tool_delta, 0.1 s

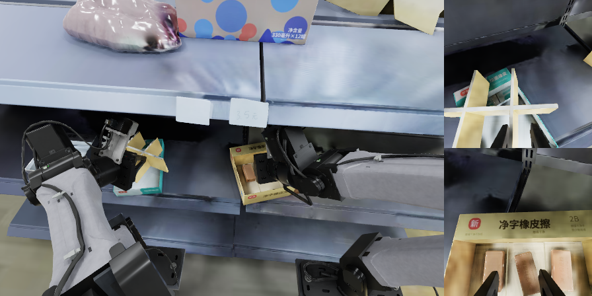R 123 509 372, -17 72 67, 98 2 22, 43. L -192 465 348, 34 57 75, 91 1 -42, 24. Camera 574, 2 77 64, 100 -2 0

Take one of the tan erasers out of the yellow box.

R493502508503486502500 L507492500502503503499
